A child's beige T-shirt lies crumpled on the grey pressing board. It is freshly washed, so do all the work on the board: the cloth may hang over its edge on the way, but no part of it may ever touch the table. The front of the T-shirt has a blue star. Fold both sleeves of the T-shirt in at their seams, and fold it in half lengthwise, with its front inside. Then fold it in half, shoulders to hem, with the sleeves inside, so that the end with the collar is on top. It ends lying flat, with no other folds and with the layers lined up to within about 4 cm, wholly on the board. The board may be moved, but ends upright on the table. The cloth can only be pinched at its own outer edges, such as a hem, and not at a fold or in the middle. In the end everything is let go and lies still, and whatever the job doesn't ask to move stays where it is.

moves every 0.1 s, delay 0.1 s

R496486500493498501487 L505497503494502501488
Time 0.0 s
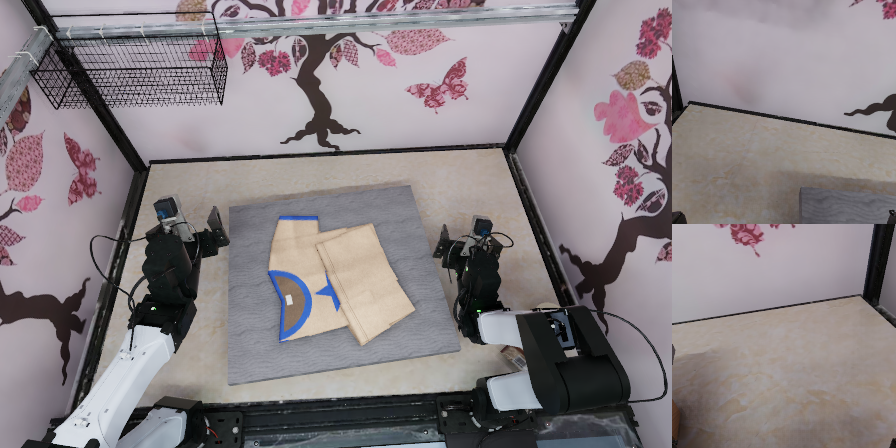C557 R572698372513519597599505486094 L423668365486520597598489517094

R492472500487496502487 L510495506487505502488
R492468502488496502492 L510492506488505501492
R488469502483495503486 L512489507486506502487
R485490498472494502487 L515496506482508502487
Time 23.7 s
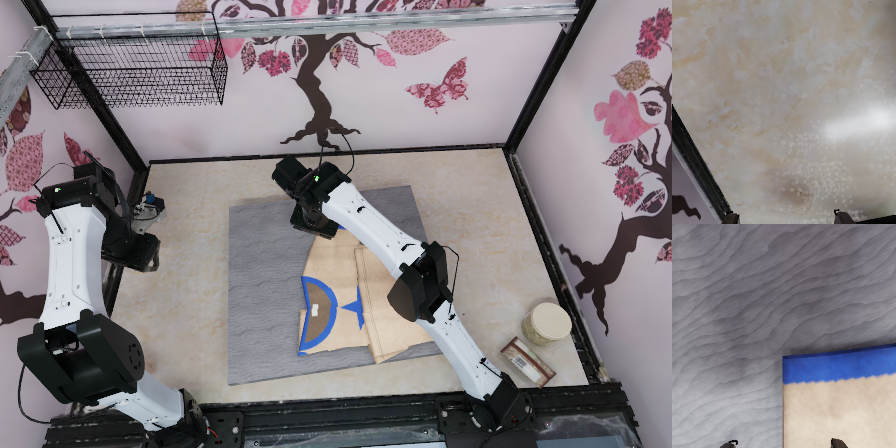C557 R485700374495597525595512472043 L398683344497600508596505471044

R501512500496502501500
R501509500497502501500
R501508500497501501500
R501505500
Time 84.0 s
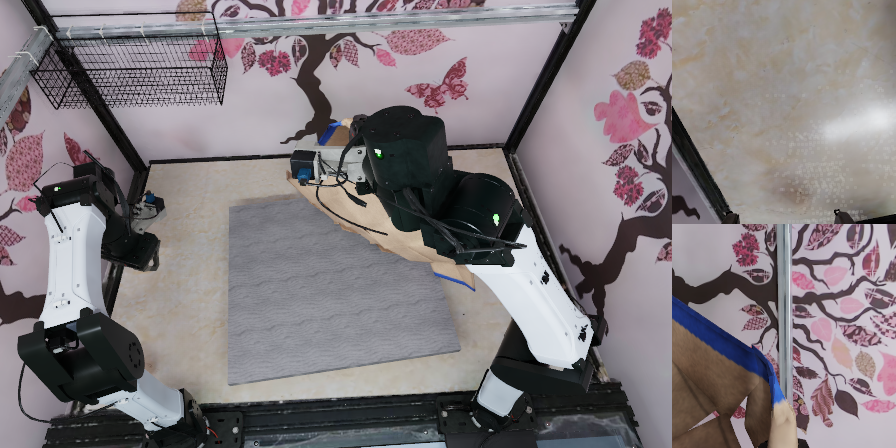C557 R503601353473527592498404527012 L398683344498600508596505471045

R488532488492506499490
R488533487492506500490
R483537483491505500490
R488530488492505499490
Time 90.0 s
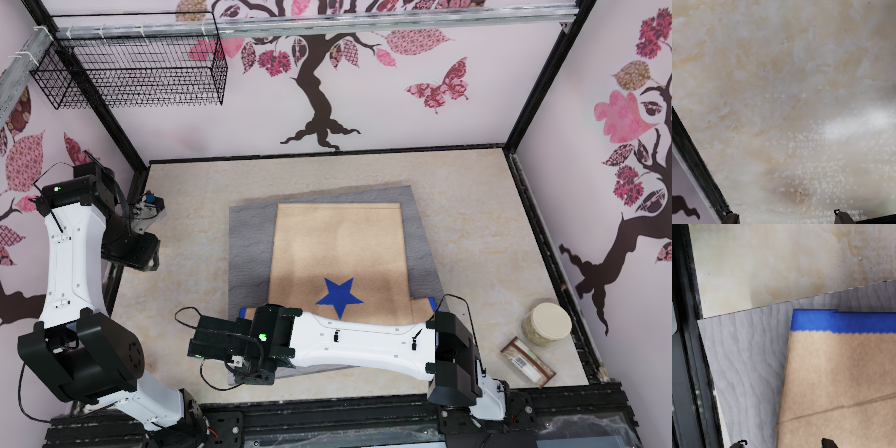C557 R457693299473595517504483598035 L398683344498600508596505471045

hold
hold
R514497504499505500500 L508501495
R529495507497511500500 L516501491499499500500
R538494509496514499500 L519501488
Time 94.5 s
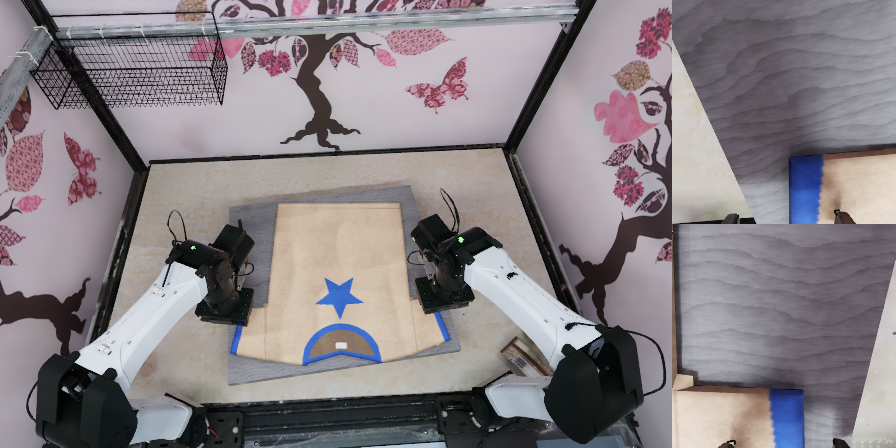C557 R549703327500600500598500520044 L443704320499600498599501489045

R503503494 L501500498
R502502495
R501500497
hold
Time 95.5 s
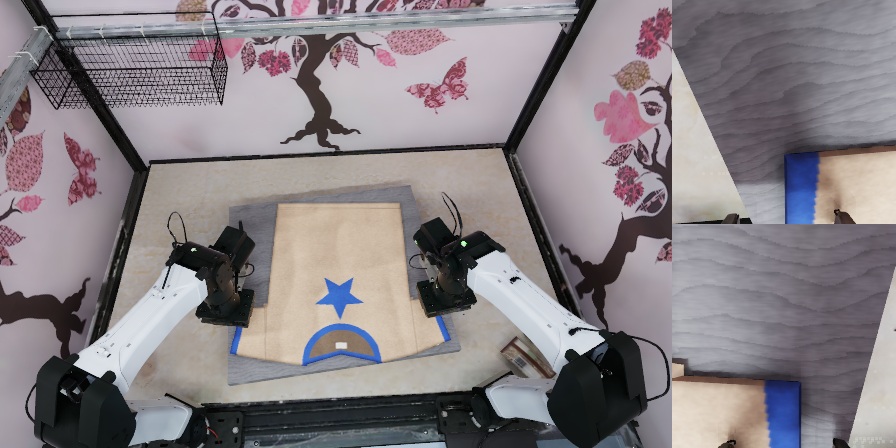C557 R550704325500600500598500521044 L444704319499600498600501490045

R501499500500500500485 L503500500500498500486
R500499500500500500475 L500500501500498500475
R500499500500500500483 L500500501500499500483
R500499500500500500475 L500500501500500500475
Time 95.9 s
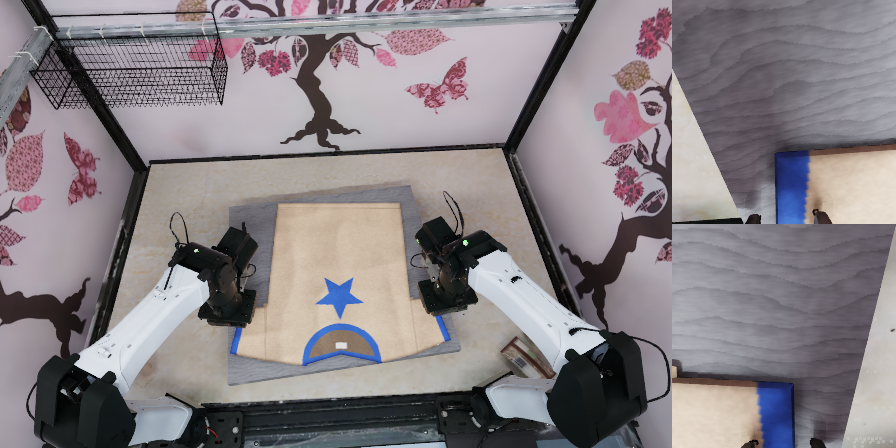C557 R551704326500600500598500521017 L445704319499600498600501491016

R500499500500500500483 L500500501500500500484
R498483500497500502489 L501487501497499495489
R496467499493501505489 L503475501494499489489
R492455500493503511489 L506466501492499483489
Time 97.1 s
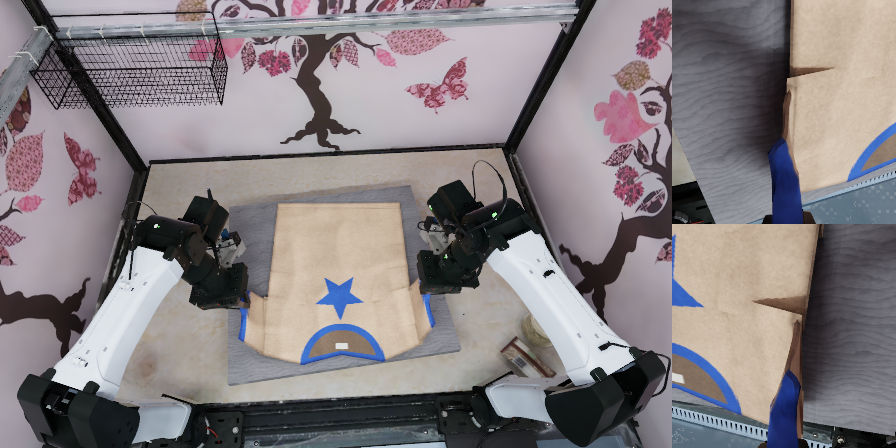C557 R539677325473596500596527507012 L454683321531595496595469503012

R497500500497504500490 L508487499501494502490
R497499501498503500490 L506488501502495503490
R496499501 L505489502503495504490
R497499502 L504490503503496504490
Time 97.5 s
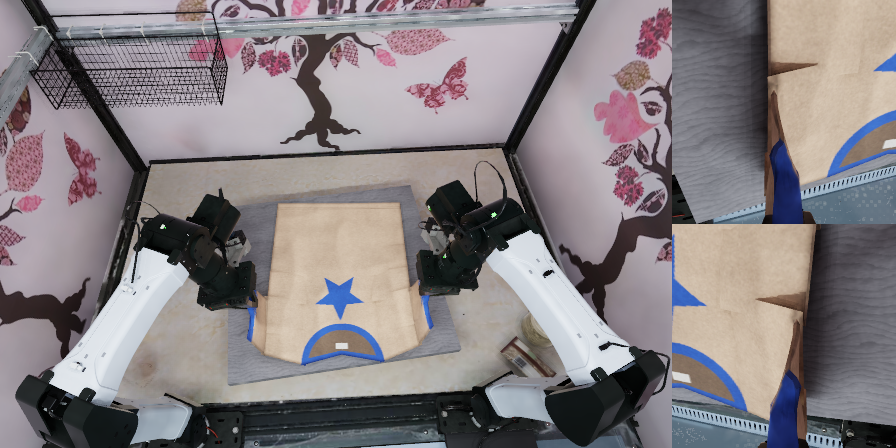C557 R539677325473596498596527502012 L457680320530595498595470506012

R497499502 L503491503503496504490
R498499501 L501493504502497503490
L499495503502498503490
L498496503
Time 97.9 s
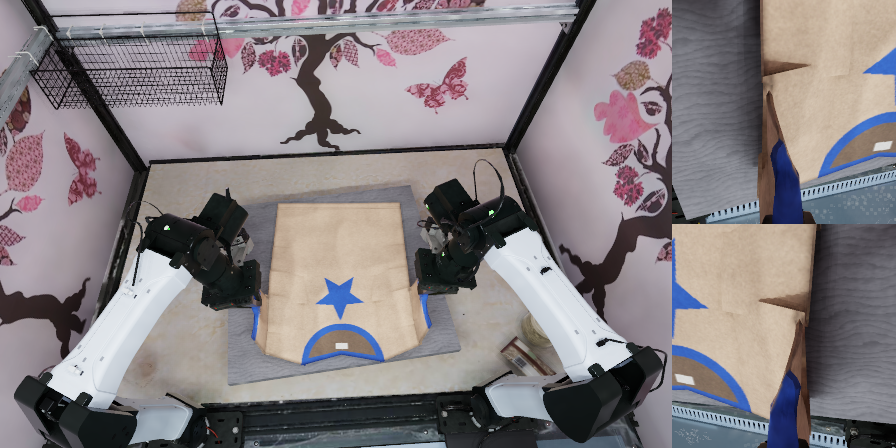C557 R538677325473596498596527501012 L459679320529596500595471509012

L498497503
L498497503
L499496503
L499497503
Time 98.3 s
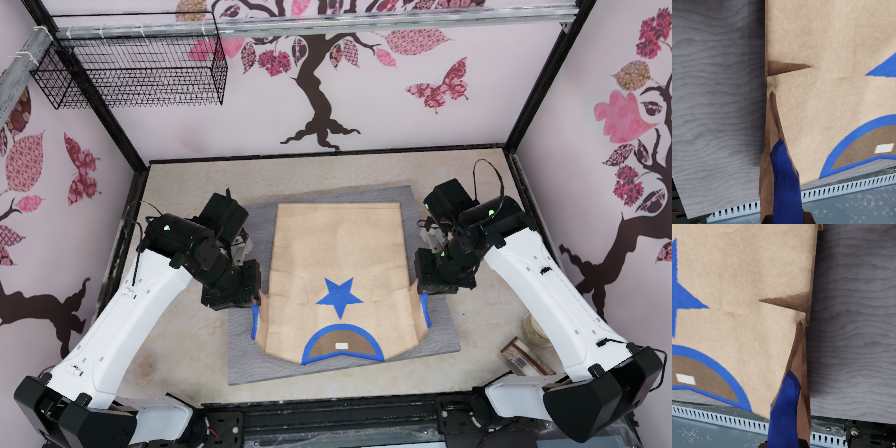C557 R538677325473596498596527501012 L458678320528596501596472509012

L499499502
hold
hold
hold
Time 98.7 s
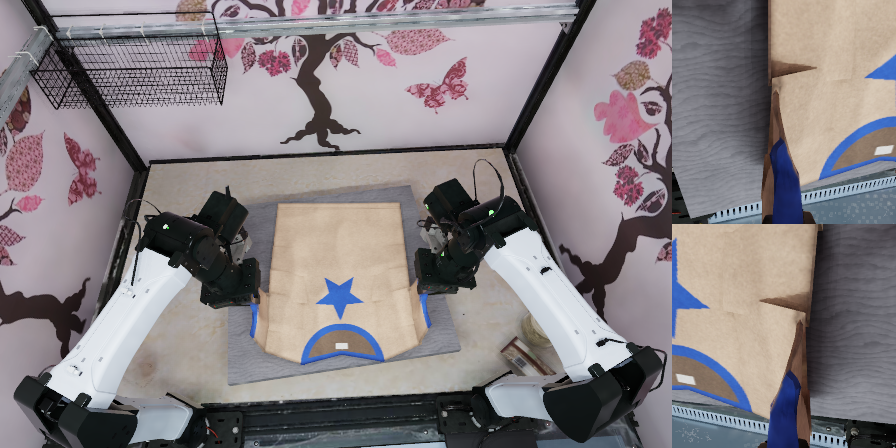C557 R538677325473596498596527501012 L458678321527596501596473509012

hold
hold
L513497501499497502490
L526494501499495504490
L533500502499493510490
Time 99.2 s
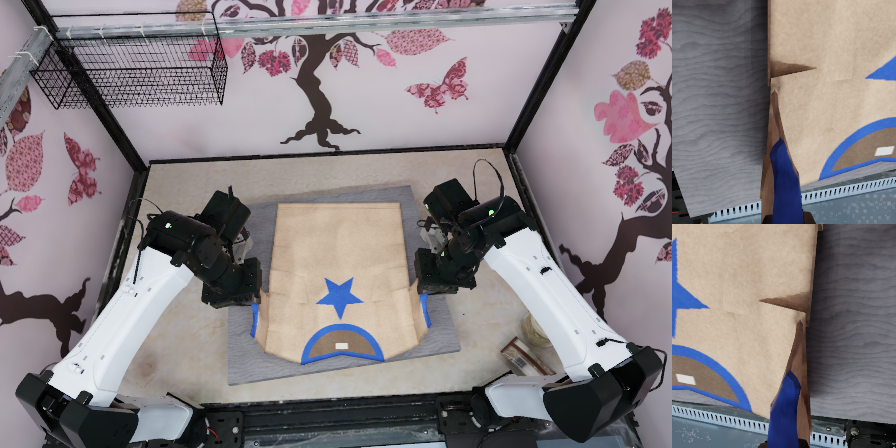C557 R538677325473596498596527501012 L462677321525597501597475508012

L530508502499491516490
L517523502500490521490
L507532503501490523490
L495537503502492525490
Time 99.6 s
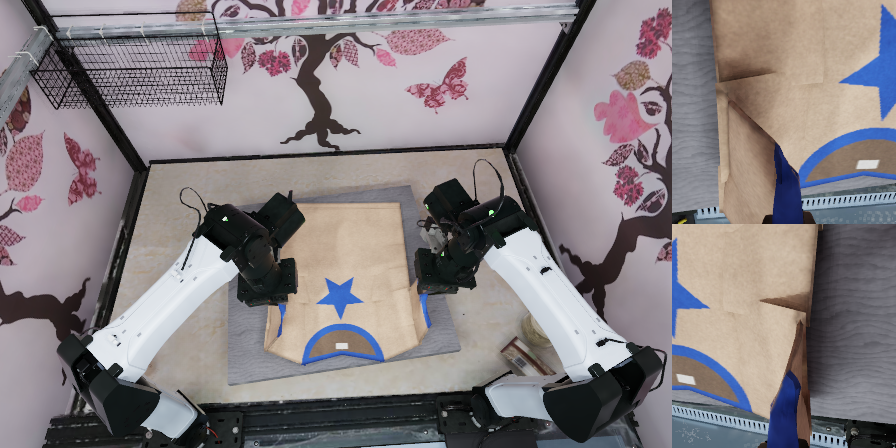C557 R538677325473596498596527501012 L472682321508600499599492511012

L489539504502493526490
R487497500499503498490 L491530503501495519514
R474494500499505496490 L495518503501496511510
R469500501500507488490 L502505503502497499524
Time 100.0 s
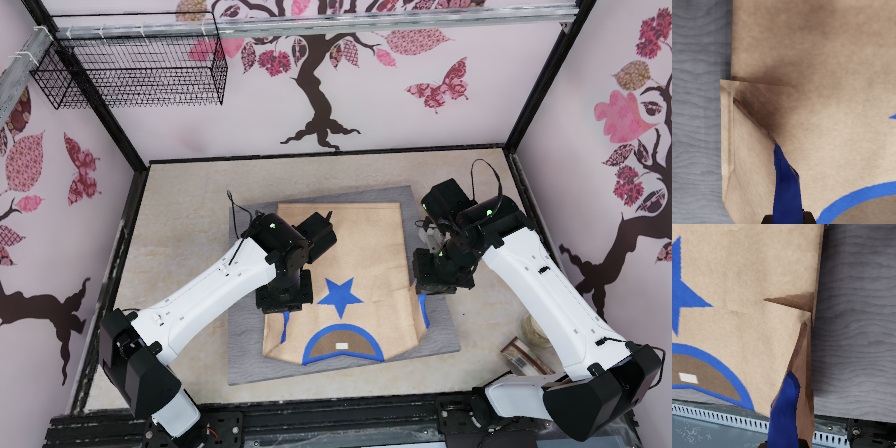C557 R534676325473596497596527503012 L471691321489599499598511515022

R473509502500510481490 L508500502502497491514
R486523503501511475490 L508492501502498484514
R496531505502511473490 L507483498501498478505
R508532506504510476490 L489480498501501482505
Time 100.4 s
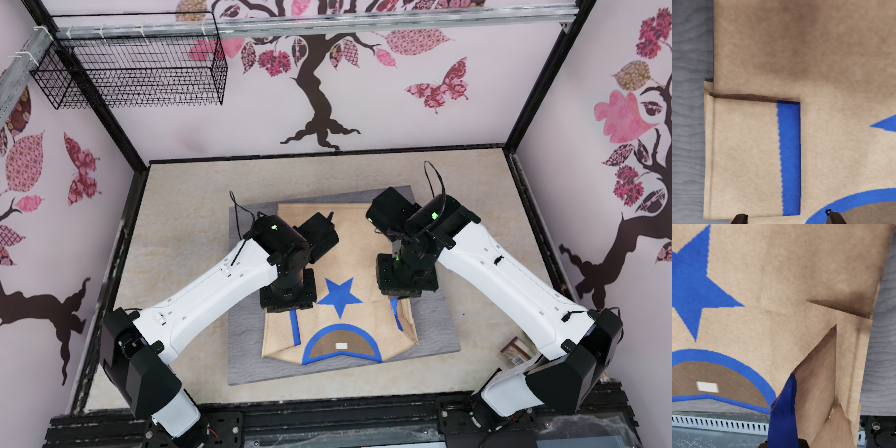C557 R523681323491600496600509500012 L474690322499600501599501517040

R513530506505509479490 L472484500501504489500
R516529505504507481490 L460492499500507497500
R513523505504505486490 L469499498499507500500
R509515505503504491514 L467500496498508502500
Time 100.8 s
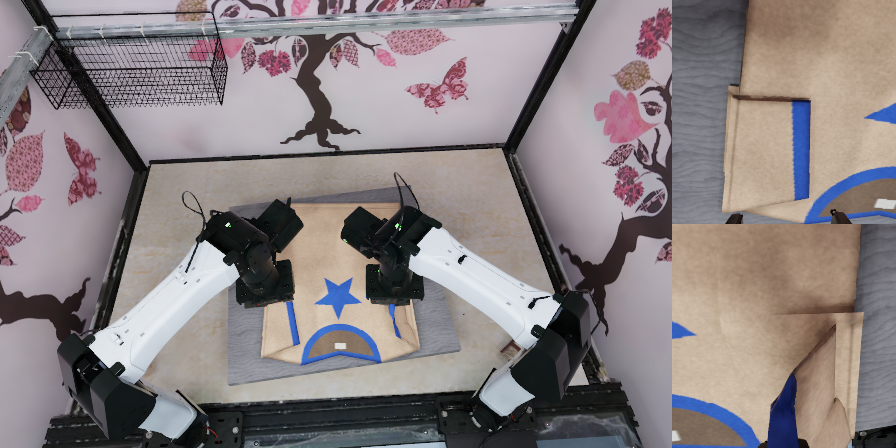C557 R524689324508600498600492496012 L465685324508600504598492516041

R505508505503503494510 L463500495498509502500
R503505504503502496508 L454500496499509502500
R503505503502501496500 L464499494499508502500
R500503503502501500515 L465500494500509502500
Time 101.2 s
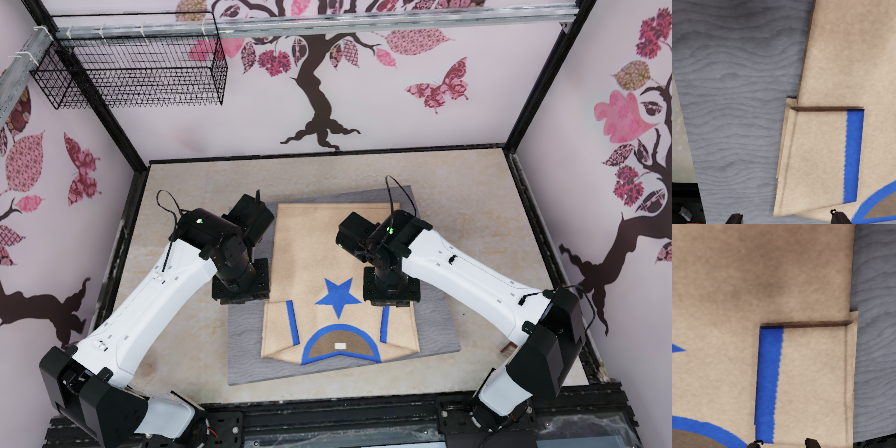C557 R524690324509600499599491494021 L453684325506600503599493512041

R498502504502502504515 L462501495499510503500
R495501503502502508510 L454503496499509503500
R497501502501501507500 L463502496500508503500
R499495500501501509505 L464503495500509503500
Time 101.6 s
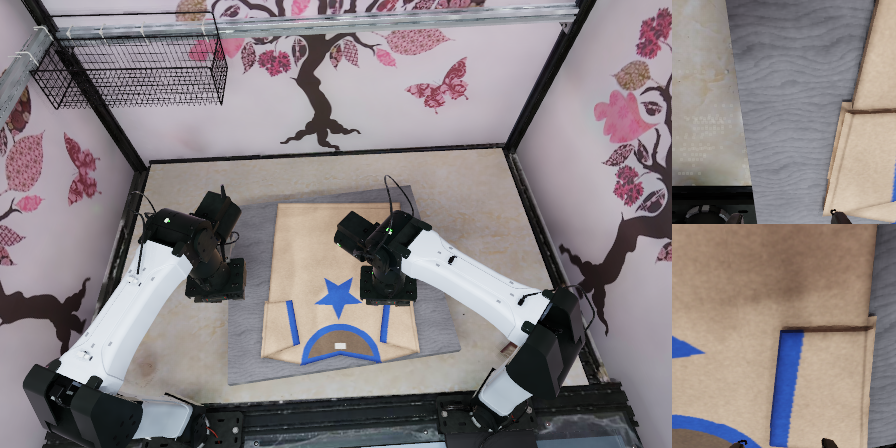C557 R521690325504600500600496494035 L442684325505600503600495508041

R502489500501501512505 L462505495500510503500
R503485500501501514500 L457506496500510504500
R504488499500500511500 L465505496500509503500
R503494498500500507500 L472504496500510503500
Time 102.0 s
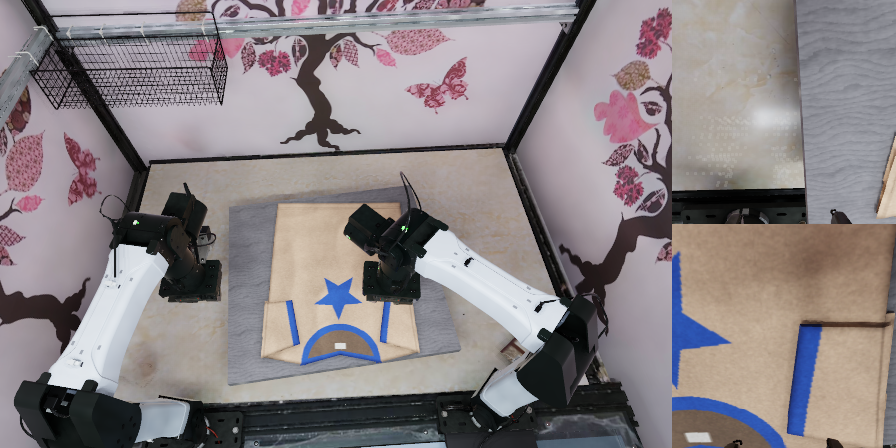C557 R521686325491600501599509492039 L430685325503600503600497502041

R503500498 L476505496500509502500
R504502499 L476506496500507502500
R505502499 L479505496501506502500
R506503500 L483504497501506502500
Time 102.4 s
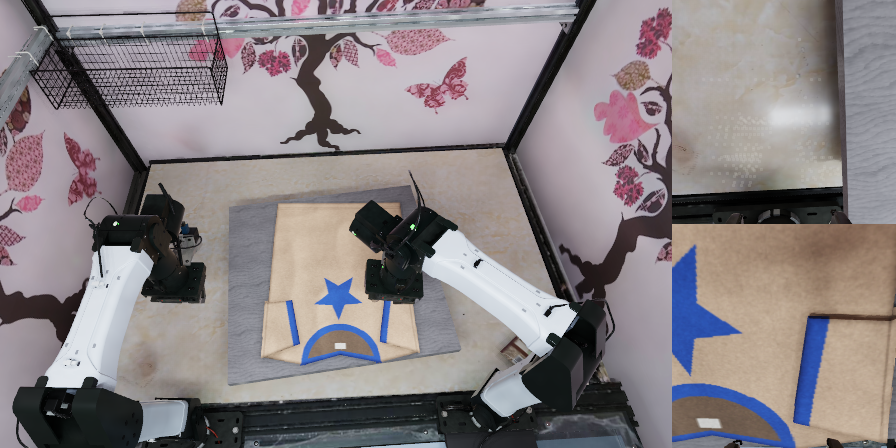C557 R520685324489599499599511493039 L423686325502600502600498497041

R505501500 L486503498502505501500
R503500501 L488503499502504501500
R501499501 L489503499502503501500
L489503499501503501500
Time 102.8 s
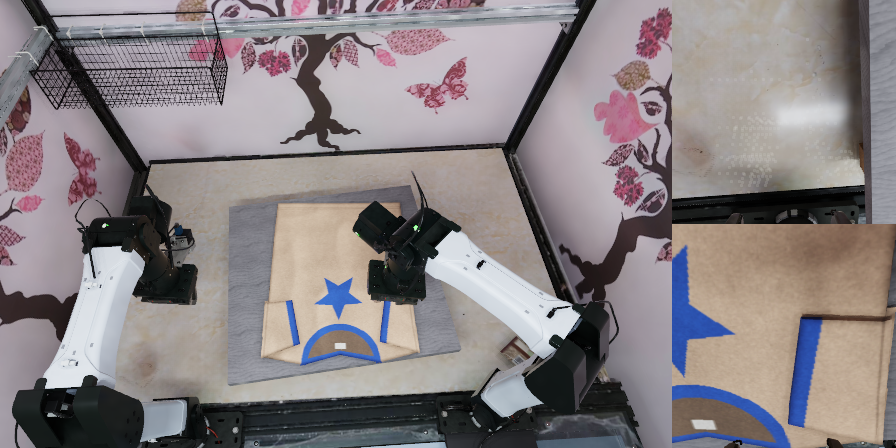C557 R521686324489599500599511493039 L420686325501600502600499493041

L489503498501503501500
L492503498
L495503498
L497503498
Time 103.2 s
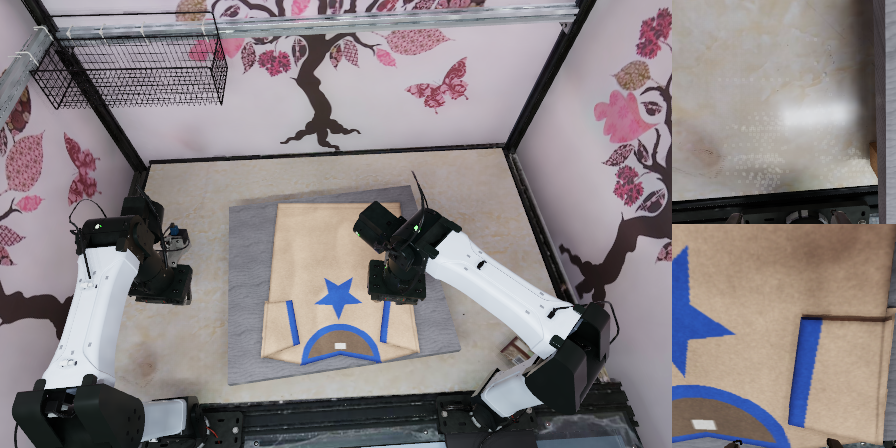C557 R522686324489599500599511493039 L418686325500600502600500492041

L498503498
L498503498
L498504498
L498502498
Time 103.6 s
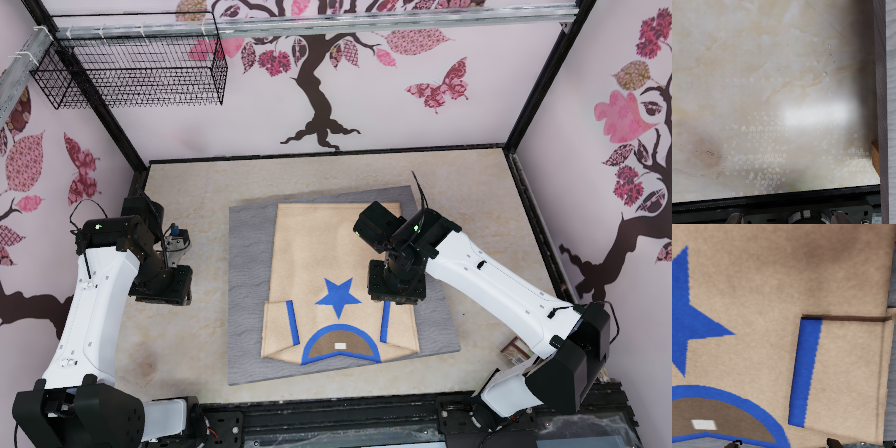C557 R522686324489599500599511493039 L417687325500600502600500491041

hold
hold
hold
hold
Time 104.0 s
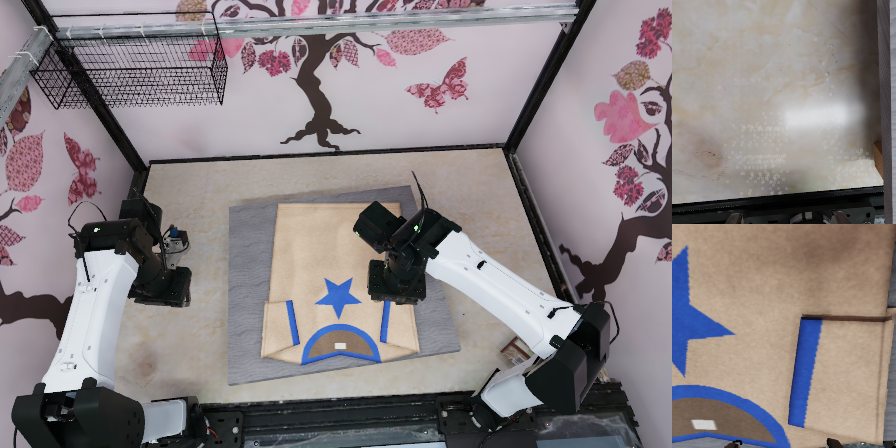C557 R522686324489599500599511493039 L417687324500600503600500491041

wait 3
R486500504501499500500
R472499508503499500500
R458499513504499500500
R465499512504500500500
R465499514505501500500
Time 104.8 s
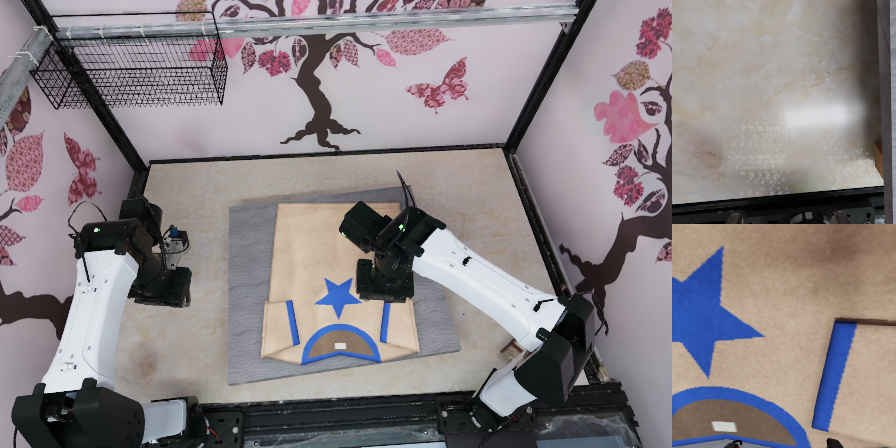C557 R512686326488599501599512496039 L417687324500600503600500491041

R464498515506502499500
R456497517507501499500
R467500512505501499500
R469501512505502498505
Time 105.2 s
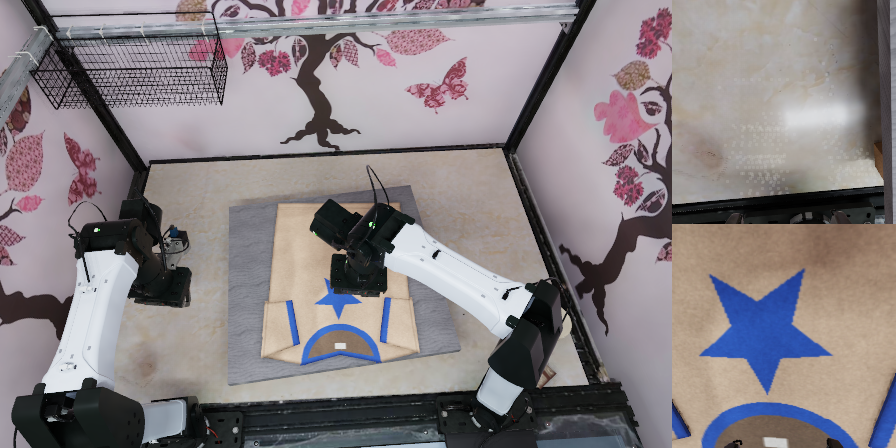C557 R501686329487599504599513497039 L417687324500600503600500491041

R466500514506502499505
R457499517507501499500
R468503511505501498500
R470507510505501497500
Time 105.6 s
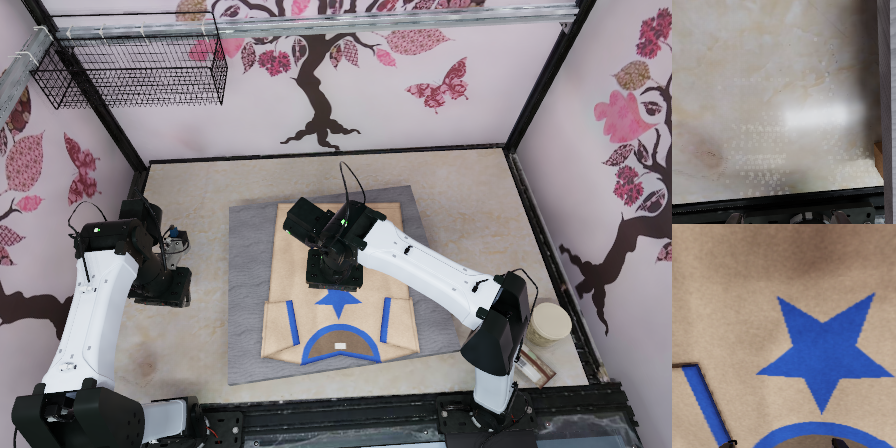C557 R490685333486599509599515498043 L417687324500600503600500491041

R468509511506502498500
R459510514507501498500
R468510510505501498500
R470514510505501498500
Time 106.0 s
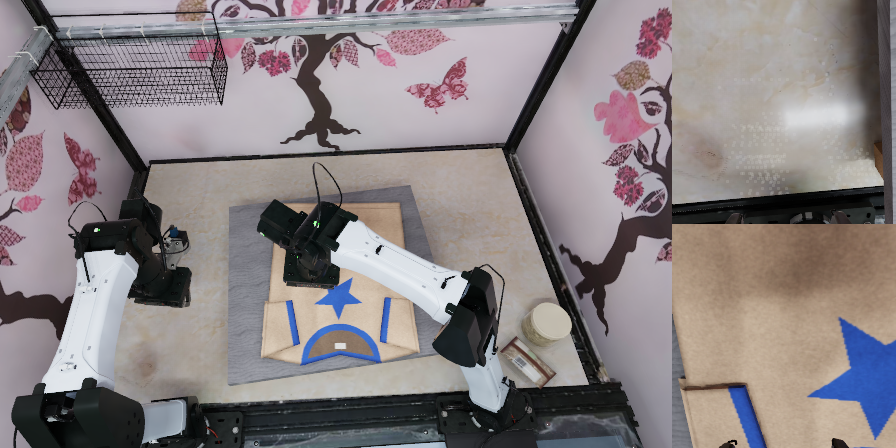C557 R479688335486598513599514499043 L417687324500600503600500491041

R470516511505501498500
R463517514507501498500
R470516509505500498500
R476520506504501497500
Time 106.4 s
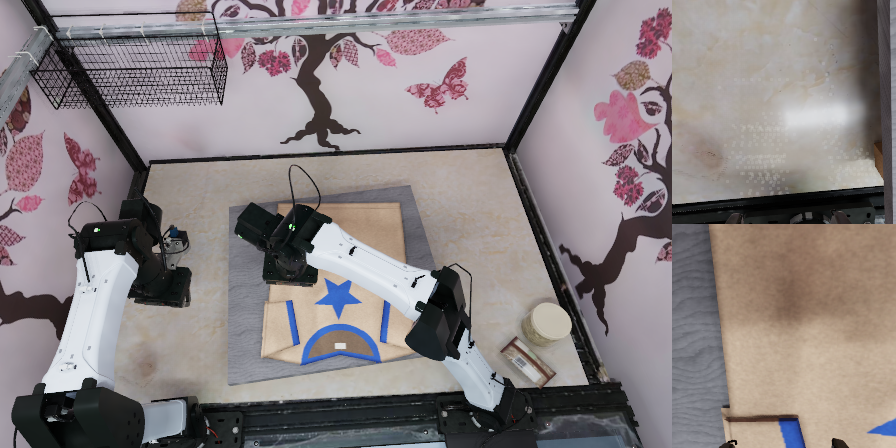C557 R469692339485597517599515500043 L417687324500600503600500491041

R481518506504501497500
R479517508505501498500
R480518506504501497500
R484518504503501496500
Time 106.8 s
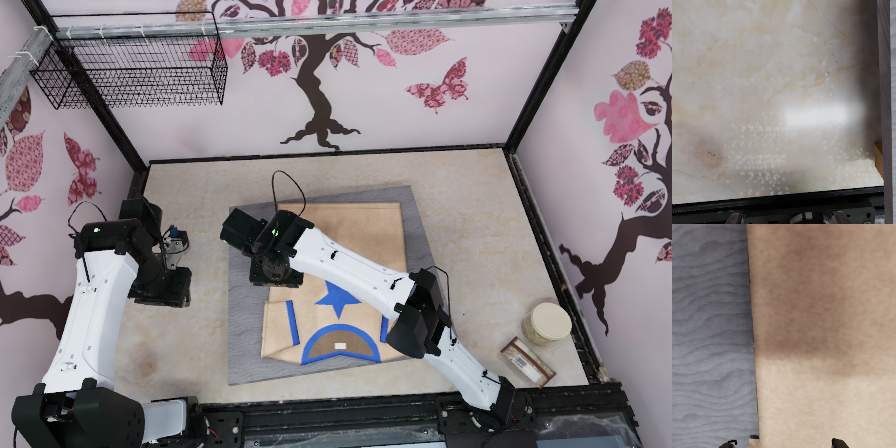C557 R464696340485597519599515500043 L417687324500600503600500491041

R490513502503501497500
R496513500502501496500
R499513500501501496500
R498515500501501495500
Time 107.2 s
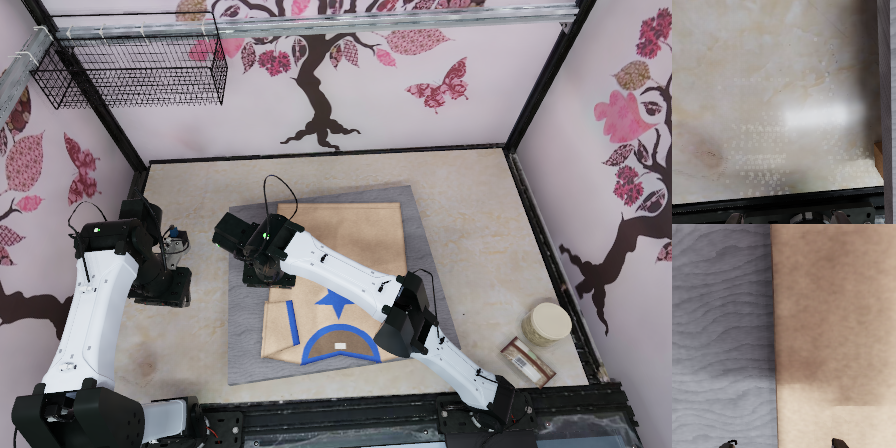C557 R461698341486597520599515500043 L417687324500600503600500491041

R497518500500501495500
R497519501500501495500
R498518500500500495500
R499513499501500496500
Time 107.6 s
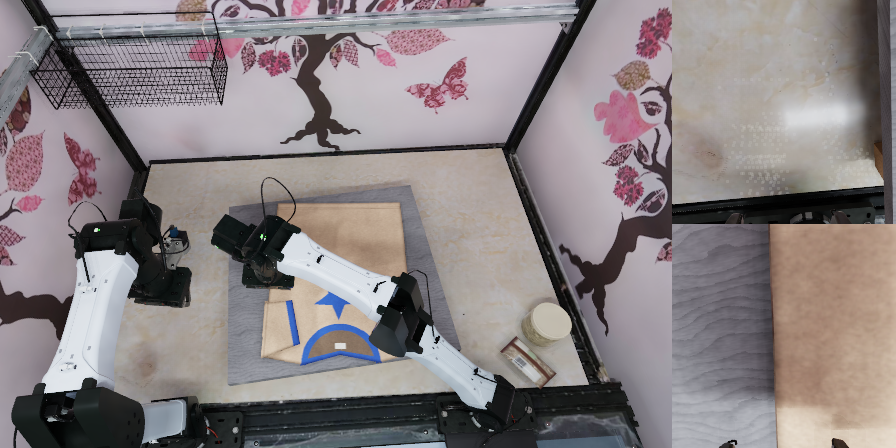C557 R461701342488598519599512500043 L417687324500600503600500491041

R499509500501500497500
R499508500502501497500
R499508499502501497500
R499508500502501497500
R498508499501500497500
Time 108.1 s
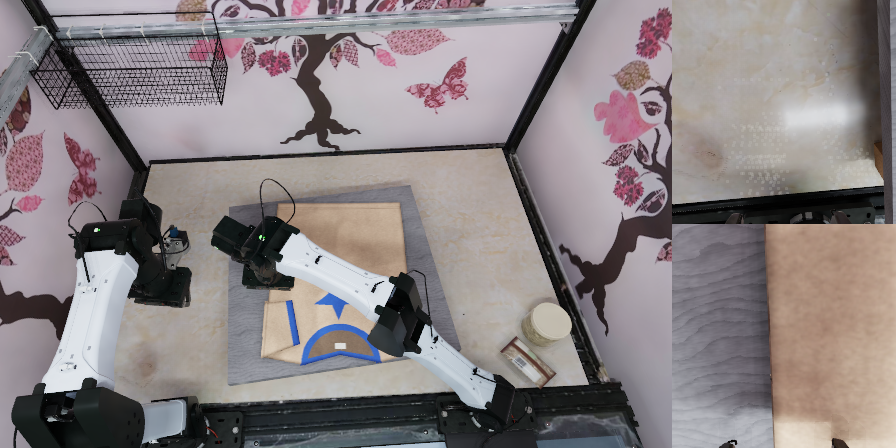C557 R461702342489598519599511500043 L417687324500600503600500491041

R498508499
R499506499
R501503499
hold
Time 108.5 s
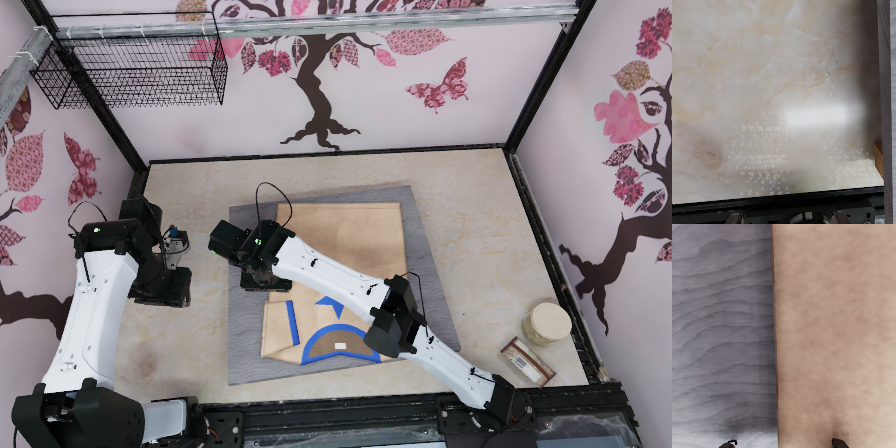C557 R460704342490597520600510500043 L417687324500600503600500491041

hold
hold
hold
hold
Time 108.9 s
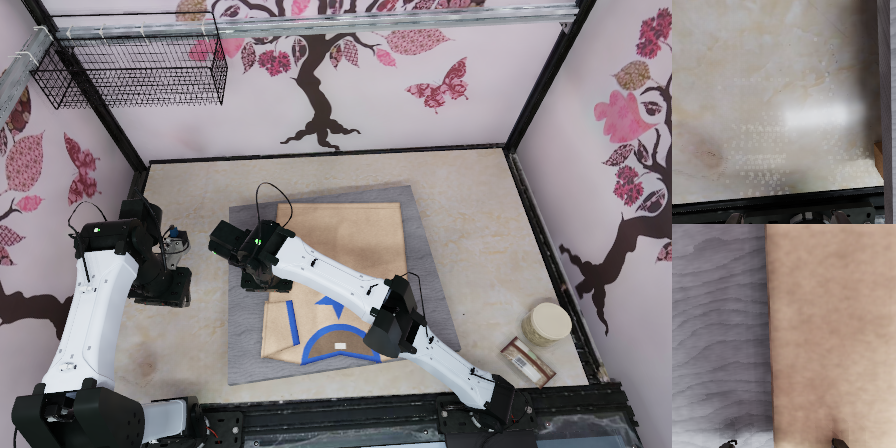C557 R460704341491598520600509500043 L417687324500600503600500491041

hold
hold
hold
R499500501499499502484
R499500500497498503484
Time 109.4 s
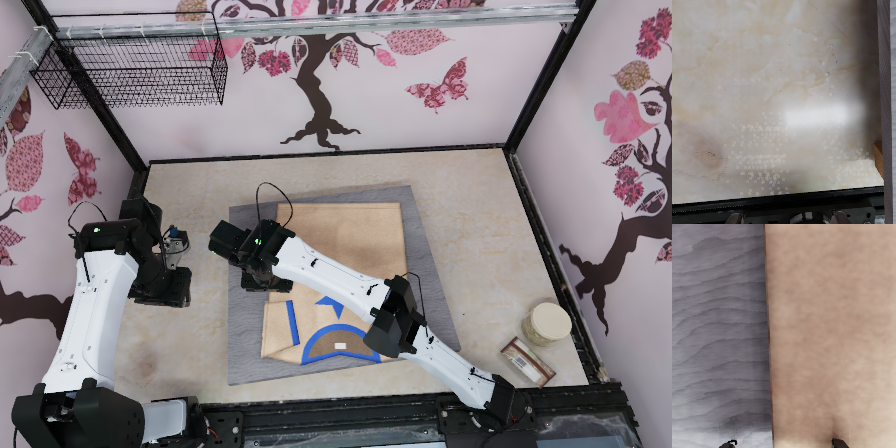C557 R460704341491598520600509500039 L417687324500600503600500491041

R500500499496498502476
R497498498497497503485
R495498499497498504476
R497499499498498503483
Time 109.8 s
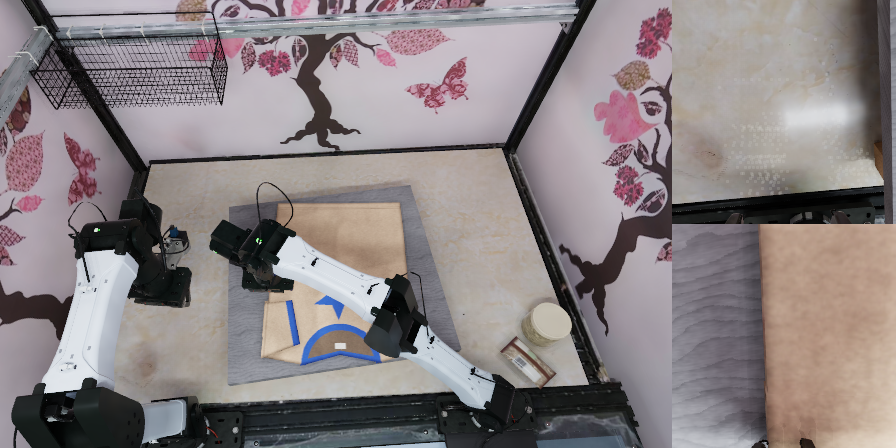C557 R461704341491598518600509500012 L417687324500600503600500491041

R501482499498498507489
R504464500499498511489
R510446500499499513489
R513432500501499514490
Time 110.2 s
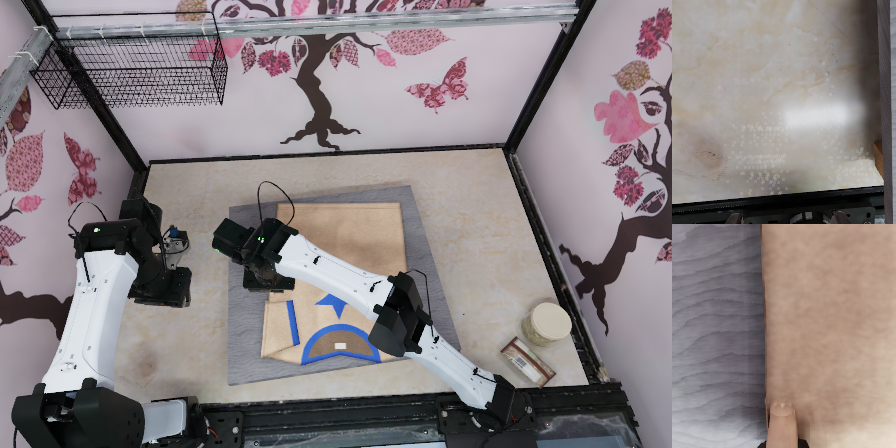C557 R462701341487598516599513501012 L417687324500600503600500491041

R519427499502499515490
R524428497502499515490
R532434496502499515490
R534440497502499515490
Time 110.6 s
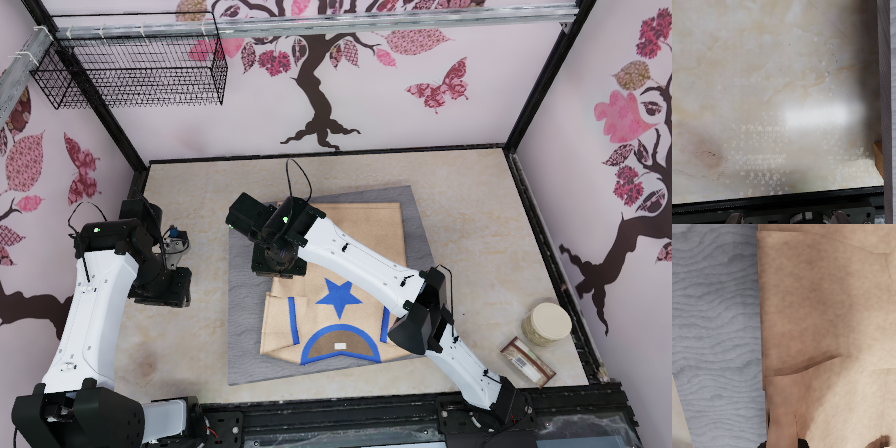C557 R469683341476596517597525500012 L417687324500600503600500491041

R537449498502499516490
R537453499503498518490
R524466498502498514490
R508473499503497512490
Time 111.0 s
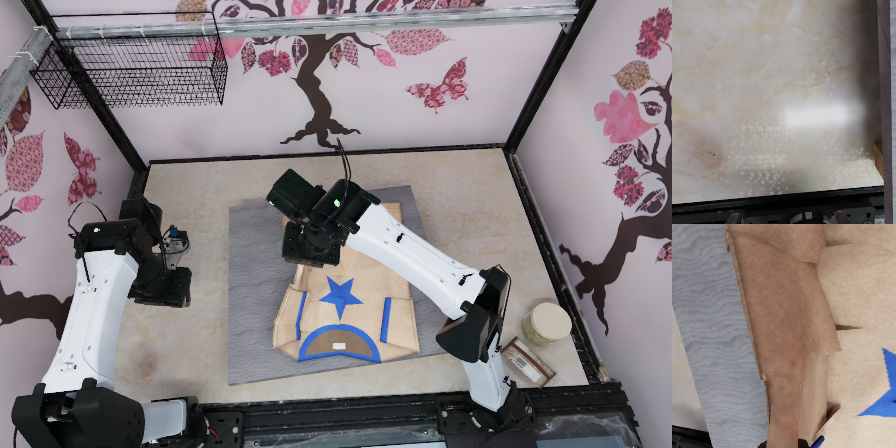C557 R483671341467593517594534497012 L417687324500600503600500491041

R495482500503496509490
R494491499502497506490
R496492498502497504490
R497492498502497504490
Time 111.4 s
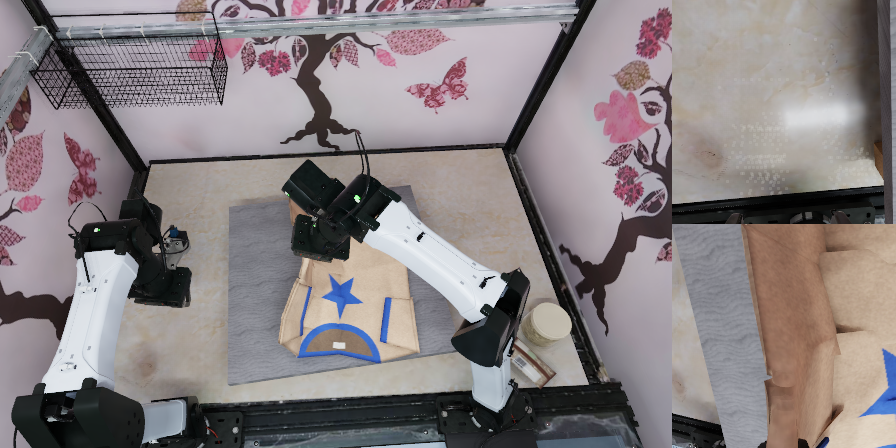C557 R482669342463591517592538499012 L417687324500600503600500491041

R498491498502498504490
R499491498502499503490
R500491498
R500494499
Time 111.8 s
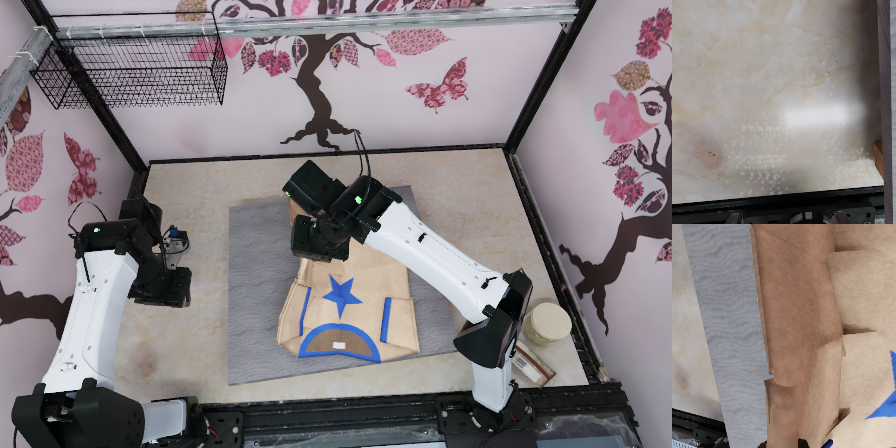C557 R482668342460590518591541501012 L417687324500600503600500491041

R500497500
R500500501
hold
hold
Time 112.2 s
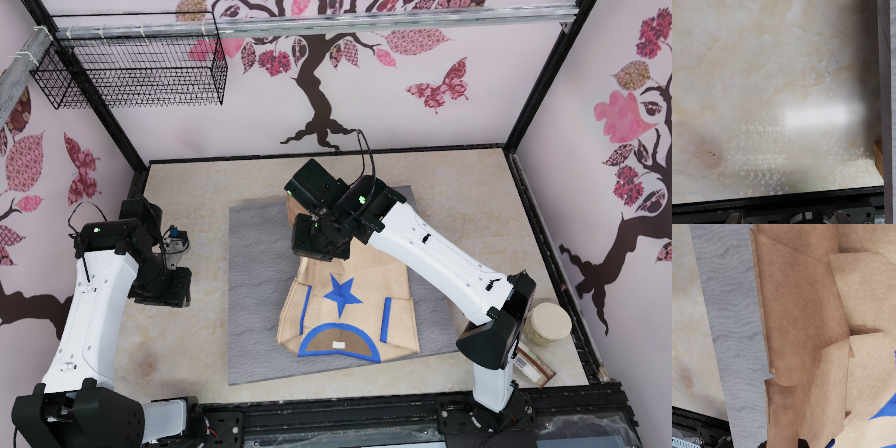C557 R482667341459590518591541501012 L417687324500600503600500491041

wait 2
R514495500500500504490
R528490500500500507490
R535486498500500509490
R539483500502500511490
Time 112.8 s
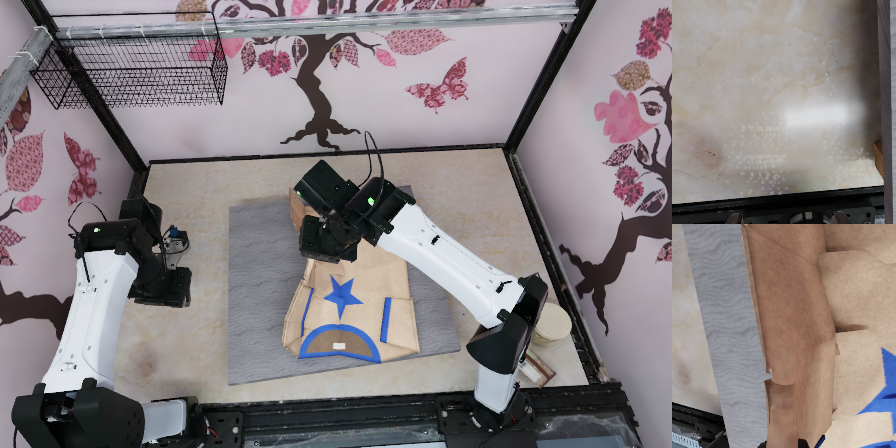C557 R489666341457588518590544499012 L417687324500600503600500491041

R537489499502499512490
R534498499500498510490
R532506500500498511490
R530512500501497514490
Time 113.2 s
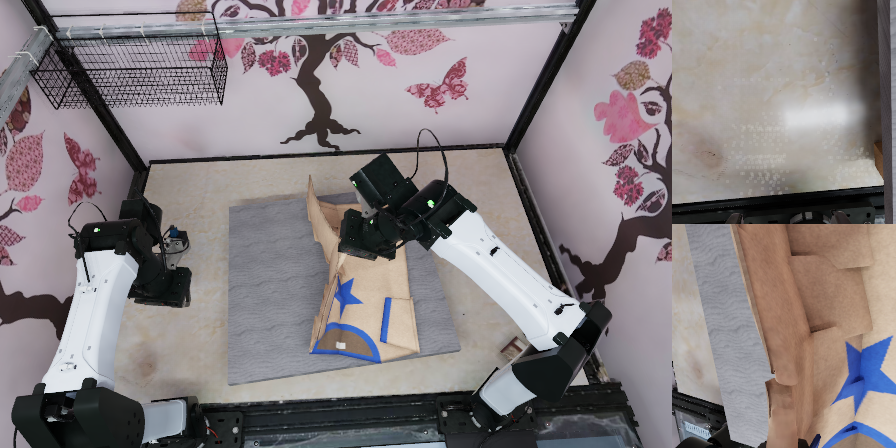C557 R503663341448583520584553498012 L417687324500600503600500491041

R528515499500497514490
R524517500502496516490
R520519502503496518490
R518523501503495518490
